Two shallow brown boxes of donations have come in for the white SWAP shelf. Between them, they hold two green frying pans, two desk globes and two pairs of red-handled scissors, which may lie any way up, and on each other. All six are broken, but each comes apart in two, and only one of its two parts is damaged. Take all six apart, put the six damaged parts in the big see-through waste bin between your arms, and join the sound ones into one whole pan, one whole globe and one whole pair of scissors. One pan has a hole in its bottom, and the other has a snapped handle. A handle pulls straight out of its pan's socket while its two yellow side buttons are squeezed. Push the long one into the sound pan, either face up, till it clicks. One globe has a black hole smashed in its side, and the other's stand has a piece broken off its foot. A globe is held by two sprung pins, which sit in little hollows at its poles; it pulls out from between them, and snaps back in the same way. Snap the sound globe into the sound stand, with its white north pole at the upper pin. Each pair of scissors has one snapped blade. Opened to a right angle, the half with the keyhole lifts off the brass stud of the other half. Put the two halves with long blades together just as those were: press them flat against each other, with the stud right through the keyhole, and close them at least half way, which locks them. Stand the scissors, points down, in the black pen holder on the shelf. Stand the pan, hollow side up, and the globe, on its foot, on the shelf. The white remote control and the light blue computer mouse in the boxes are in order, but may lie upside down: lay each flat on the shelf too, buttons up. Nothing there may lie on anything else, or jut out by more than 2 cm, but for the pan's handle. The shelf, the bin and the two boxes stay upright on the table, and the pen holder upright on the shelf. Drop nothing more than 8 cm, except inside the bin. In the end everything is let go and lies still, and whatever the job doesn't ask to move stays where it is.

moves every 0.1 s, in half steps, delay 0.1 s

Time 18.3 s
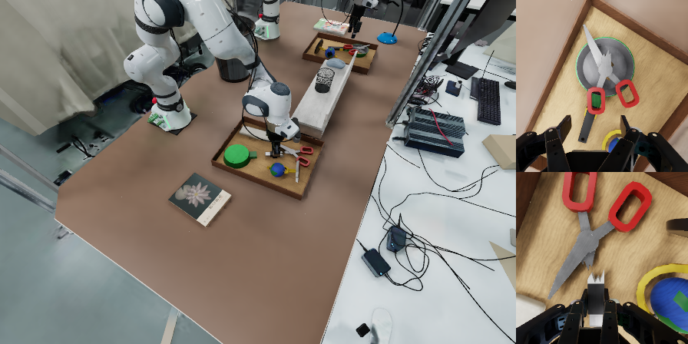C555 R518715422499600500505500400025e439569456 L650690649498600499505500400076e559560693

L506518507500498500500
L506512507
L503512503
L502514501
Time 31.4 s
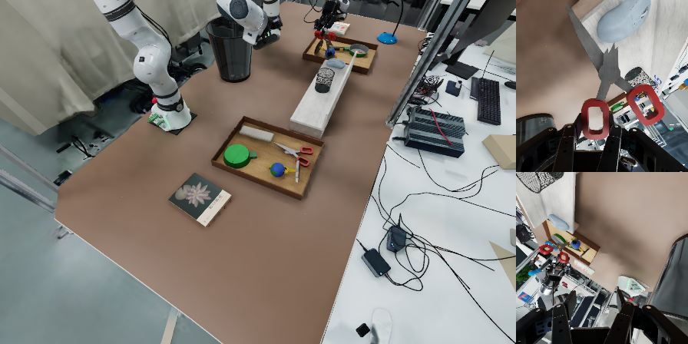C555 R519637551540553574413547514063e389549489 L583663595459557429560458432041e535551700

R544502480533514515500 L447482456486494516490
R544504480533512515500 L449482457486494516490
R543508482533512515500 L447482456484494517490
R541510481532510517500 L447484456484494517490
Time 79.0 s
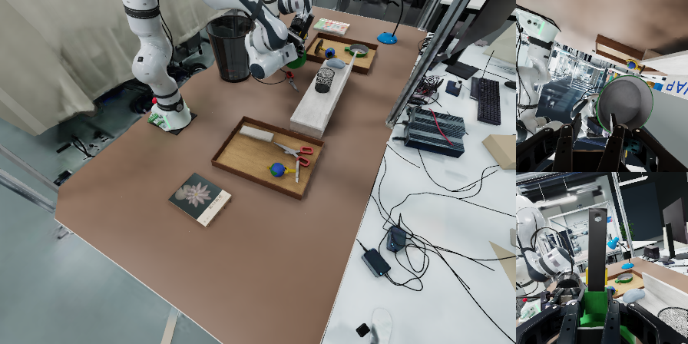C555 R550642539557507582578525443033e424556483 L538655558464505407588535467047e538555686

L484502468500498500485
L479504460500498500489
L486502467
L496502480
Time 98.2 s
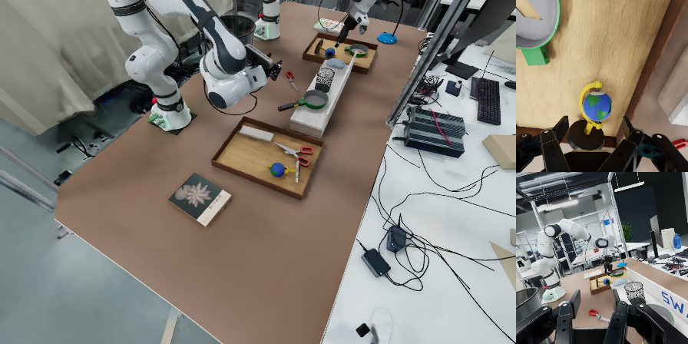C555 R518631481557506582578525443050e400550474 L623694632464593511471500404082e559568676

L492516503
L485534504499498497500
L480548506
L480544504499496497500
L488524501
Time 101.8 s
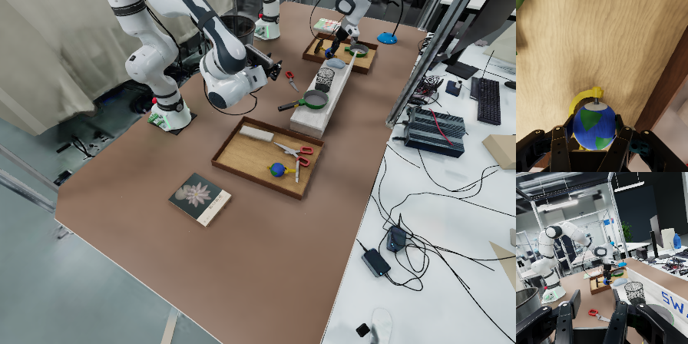C555 R518631481557507582578525443051e399550475 L616711634466593509473500404063e559569674

R522506563468498512511 L485436484493508501490
R521506565467498514500 L473434477488514503490
R512508536481500509500 L479464484490510502490
R512506536481498509500 L476478476486512502490
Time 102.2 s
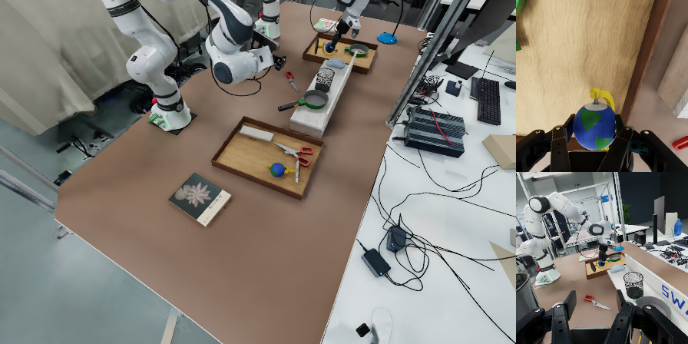C555 R522632493555528579578518440063e392549481 L613700630465594506467494406063e555565678

R517510541474496510500 L467480465480520504490
R527508567463494514500 L455470449474524504490
R527502571465494515500 L456466452473524501490
R523510556467494514500 L458474457473524501490
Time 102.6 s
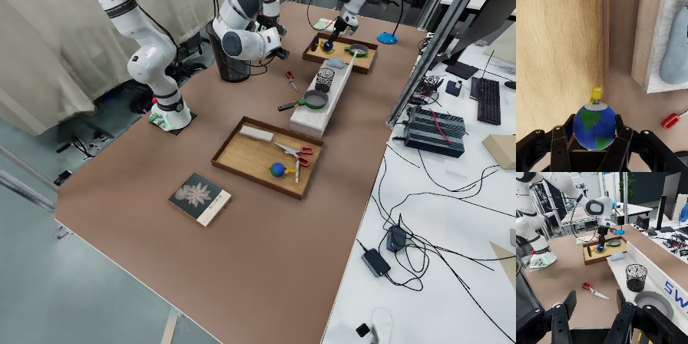C555 R525633504549547573579512439063e390549485 L606695622464593499453480414063e552561681

R524512555467494514500 L456476456473524501490
R527510561467494516500 L458474452474524499490
R527510563467492516500 L458472452474524499490
R528510559467492516500 L457472454474524499490
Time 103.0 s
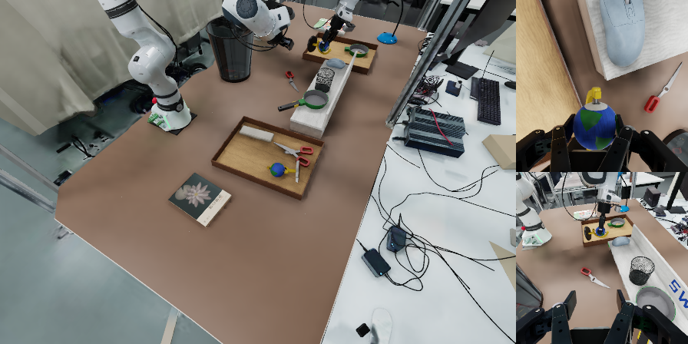C555 R529635516540568561581505441063e392549488 L598689613463592488438466429063e548558684

R527510556468492516500 L457472454472524498490
R527508561468492516500 L457472454473522497490
R527506561468492516500 L457472454474522495490
R525508555468492516500 L458472452474522495490
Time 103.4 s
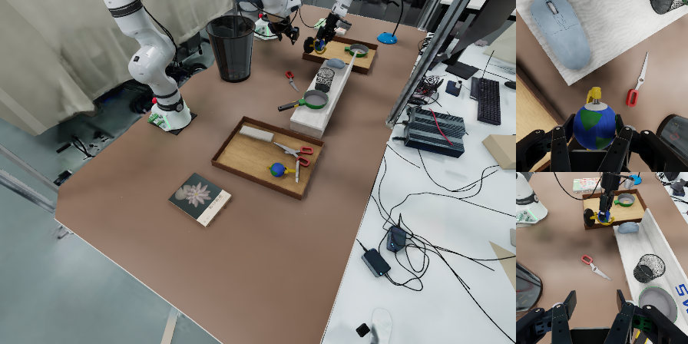C555 R534637529528584546584501446063e400550489 L589684603461590478426456450063e544556687

R524508553471492515500 L458474452472522494490
R522508543476492513500 L458474452473522492490
R521510540479494512500 L457474454473522492490
R515516529487496509500 L455472453473522492490
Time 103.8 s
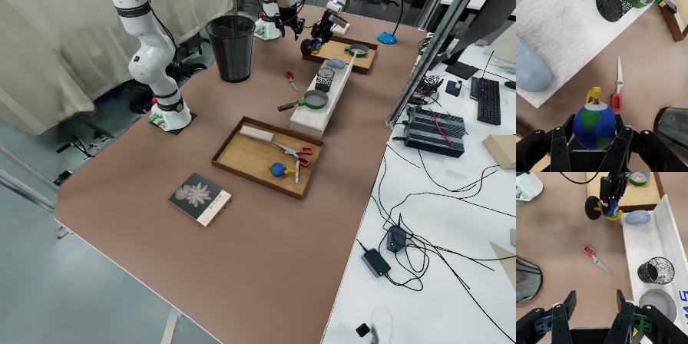C555 R538638540517594530587500451063e412552488 L580678593461586468417452473063e540554689

R513520524490498507500 L460472453473522492490
R510524511 L460472453474520490490
R507524510 L458472452473520488490
R504514506 L457472454473520488490
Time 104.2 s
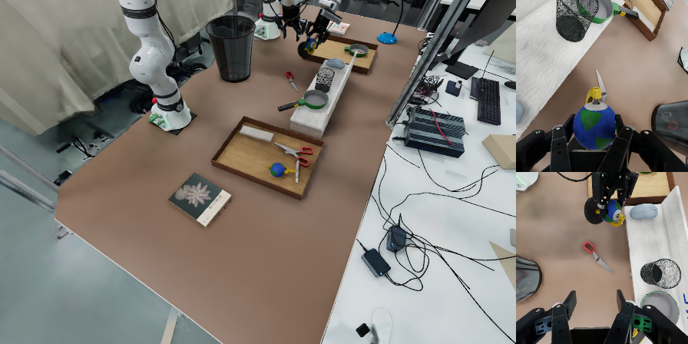C555 R540642544513596525588501452063e420554488 L572673583461582458411455496063e537553690

R502506501 L457472454473520488490
L460472453473518488490
L461472451473518486490
L458472452473518486490
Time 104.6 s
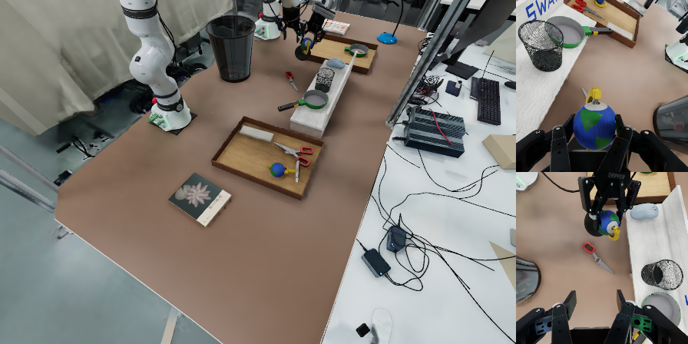C555 R540643544513596525588500452063e420554488 L563667574461577449408466518063e534552691

L458472452473518486490
L462474454473516486490
L466476458476514485490
L481484474486506492490
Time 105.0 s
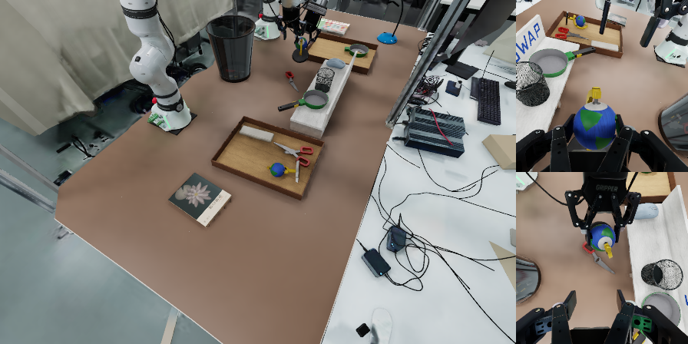C555 R540644544513596525588500452063e420554488 L554662564462571441409481536063e531552690

L485486480490506493490
L485486480488508492490
L484486477487506494490
L486492483490504493490
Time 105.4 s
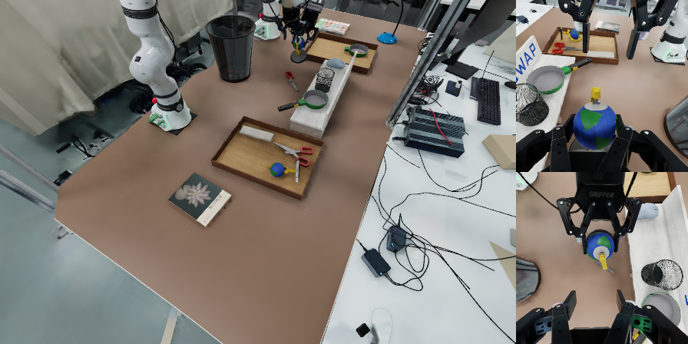C555 R540644544513596525588500452063e421554488 L551659560462568437410490543063e530552690

L491492485492504494490
L490490484493502497490
L492494488495502498490
L494496489495502496490
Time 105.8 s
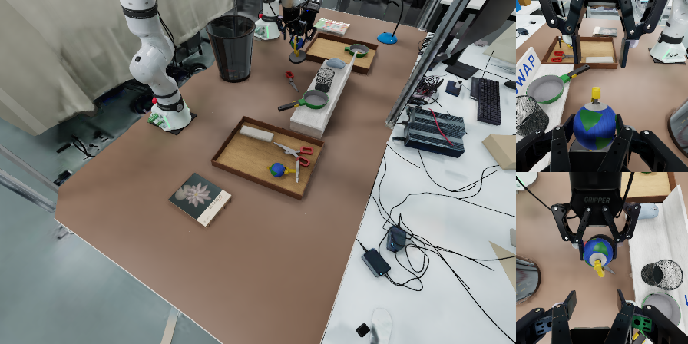C555 R540644544513596525588500452063e421554488 L548658557463566435411495546063e530552689

L492494488495502496490
L491492485493502497490
L493494490495502498490
L500498496
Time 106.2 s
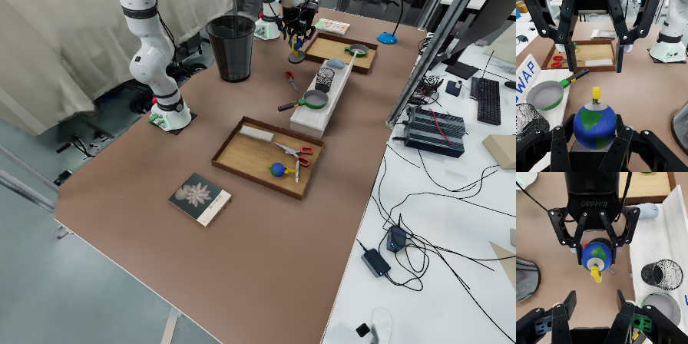C555 R540644544513596525588500452063e421554488 L546657556463565433412499548063e529552689

hold
hold
hold
R504516506499496497470
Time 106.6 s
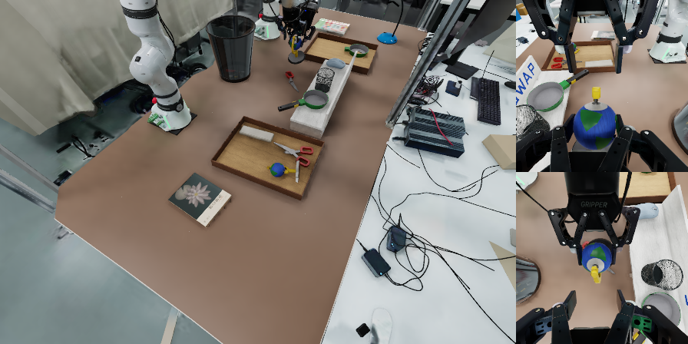C555 R540644544513596525588500452063e421554488 L546656555463564433412500548063e529552689

R505534513495494496470
R507546519496494494472
R508544517496496494481
R506522507497498497491
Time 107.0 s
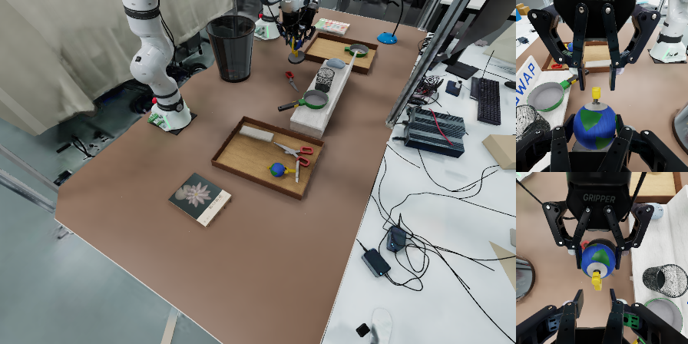C555 R541650547515596523590497456037e424555488 L546656555463564433412500548063e529552689

R504520506
R504520506
R504522506
R505520504
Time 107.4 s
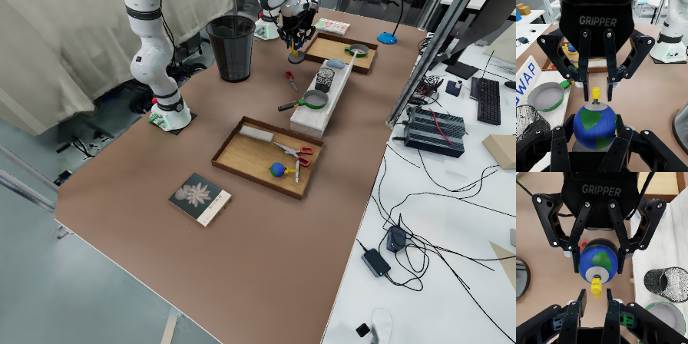C555 R542655548515596522590496456033e426557488 L546656555463564433412500548063e529552689

R503512503
R503514503
R502512501
R502512501
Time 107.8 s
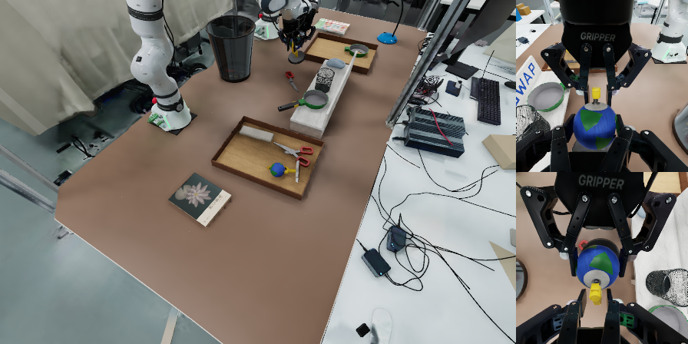C555 R542658549515596522590496456033e428558488 L546656555463564433412500548063e529552689

R501510503
R503512503
R502508501
hold
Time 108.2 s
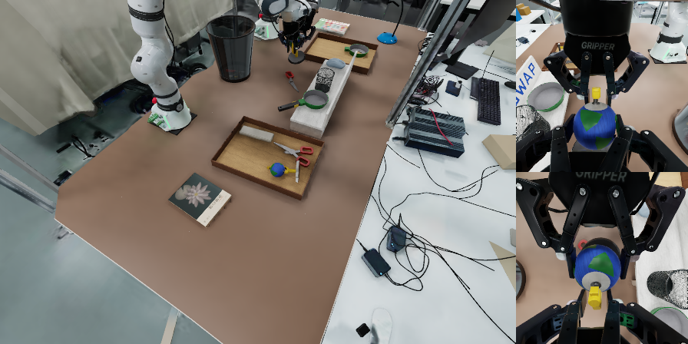C555 R543660549515596522590496456033e429558488 L546656555463564433412500548063e529552689

hold
hold
R500500500501500498468
R500500500501500498468
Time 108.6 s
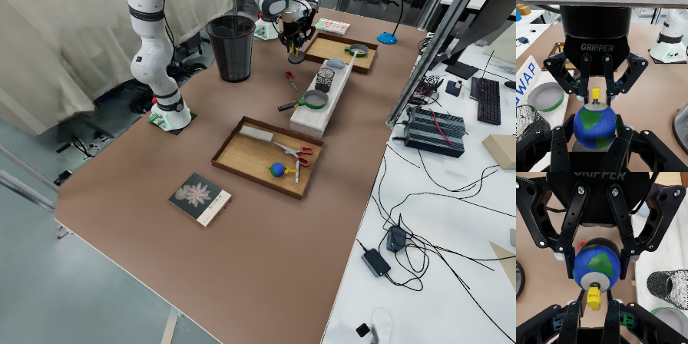C555 R543660549515596522590496456032e429558488 L546656555463564433412500548063e529552689

R498500499500498500470
R498498499500498500480
R500498500500500500489
R500500500500500500491
